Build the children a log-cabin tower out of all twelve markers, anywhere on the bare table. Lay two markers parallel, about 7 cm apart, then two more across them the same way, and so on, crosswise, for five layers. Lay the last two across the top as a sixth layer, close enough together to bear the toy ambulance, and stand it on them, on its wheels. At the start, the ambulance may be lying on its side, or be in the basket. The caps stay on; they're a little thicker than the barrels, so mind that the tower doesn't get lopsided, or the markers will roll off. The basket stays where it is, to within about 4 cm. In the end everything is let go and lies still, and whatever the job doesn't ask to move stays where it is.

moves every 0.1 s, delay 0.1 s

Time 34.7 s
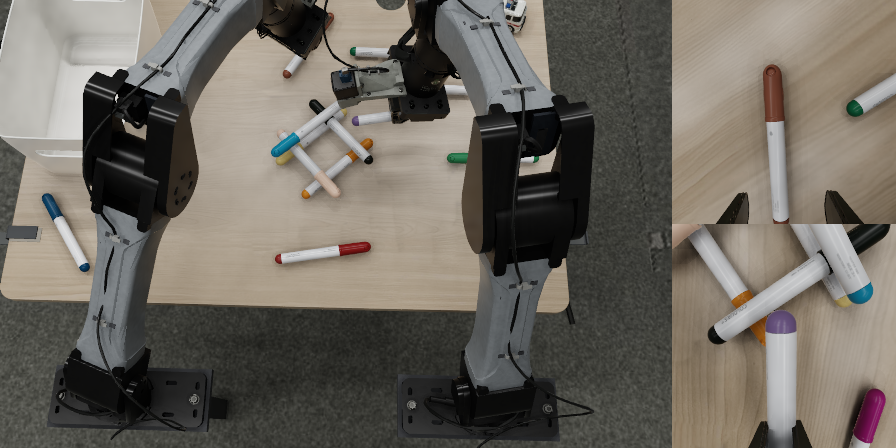C572 R519698354477597493477502597014 L489700390525590535585497447044

R454490463502457498500 L498505506499497499500
R474490475503470498500 L498506505499497499500
R492490488504484498500 L497507505499497499500
R500490494503492498500 L497507505499497500500
R502490495503495498500 L497508505499497500500
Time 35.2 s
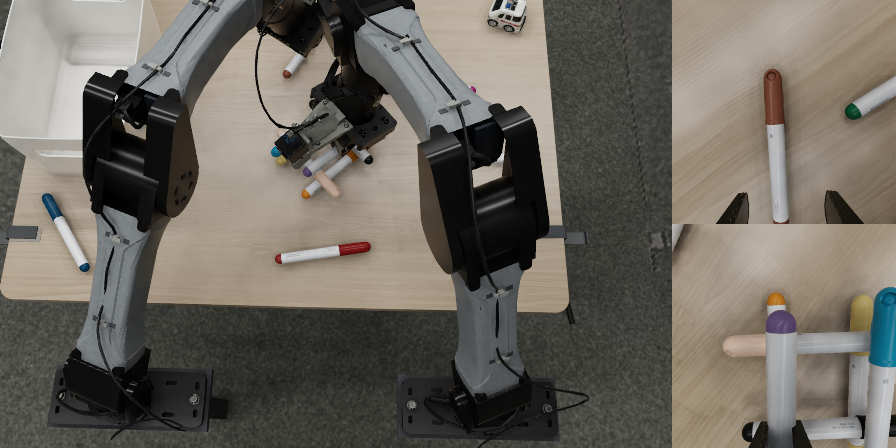C572 R502698343482597483436502577014 L489700390525590536585497447044

R502490496503497498500 L497508505499497500500
R502490496503498498500 L497507505499497500500
R501490496502498498500 L497507505499497500500
R501490496502498498500 L497507505499496500500
R501490496503498498500 L497507505499497500500
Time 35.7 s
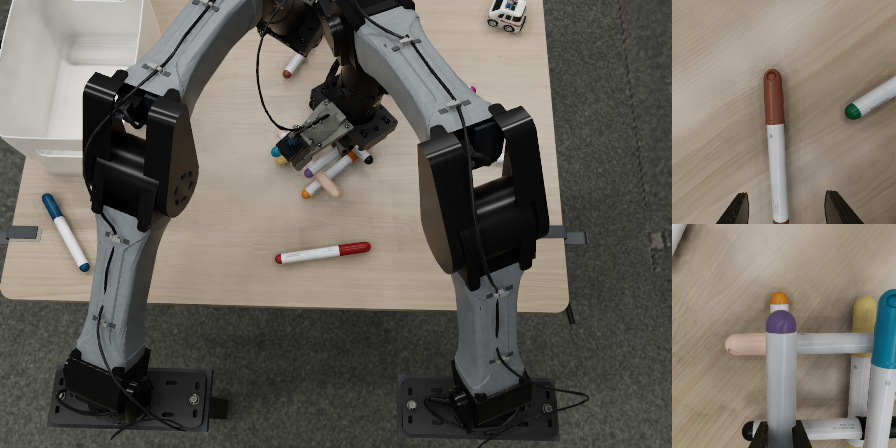C572 R502698343483597483435502576014 L489700390525590536585497447044

R501490496503498498500 L497507505499497500500
R501490496503498498500 L497507505499497500500
R501490496503498498500 L497507505499497500500
R501490496503498498500 L497507505499497500500
R501490496503498498500 L497507504499497500500
R500490496502499498500 L497505503
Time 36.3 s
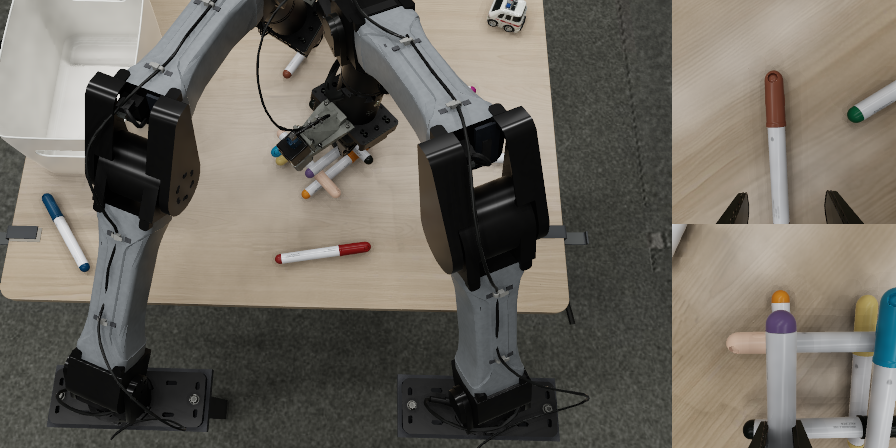C572 R502697343483597483435502576014 L489701391525590536585497448044

R500492496 L498501502
R500497497 L499499502
R501499498 L499499502
R500499498 L499499501
R500499498 L498500501
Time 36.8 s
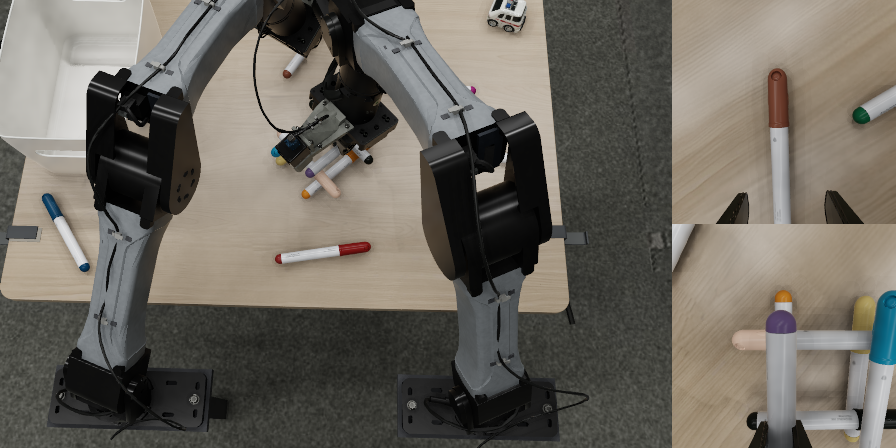C572 R502695343485598485434501575014 L489702391525590535586496449044

R500499498
R500499498
R500499498
R500499498
R500499498
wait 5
R499504497 L501506503
R498508495 L502512506
R496515494 L503521508500499500500
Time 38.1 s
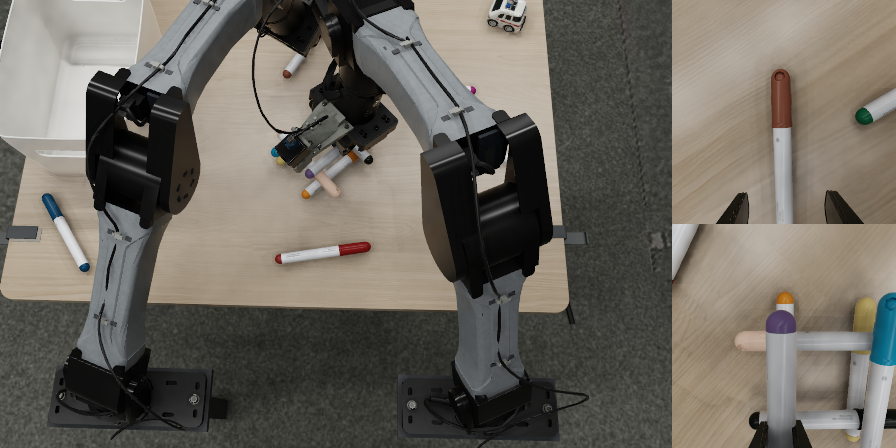C572 R502695342485598484434502575014 L489702392525590536586497449044

R496519495 L504527509
R497520496 L503527507
R499519497 L502525504
R499515499 L501521501
R500512499 L500523497
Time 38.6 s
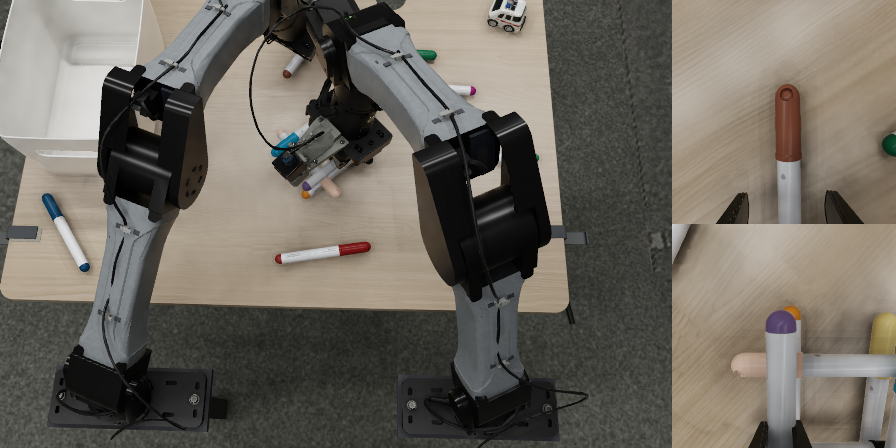C572 R501701340485598485434502575014 L490710395525589538587497450044

R500509500 L499523496497500501500
R500508500 L499523495496500501500
R500507500499500500532 L499518495497500501465
R500507500499500500532 L499514496497500501465
R500507500499500500517 L499512494497500501483
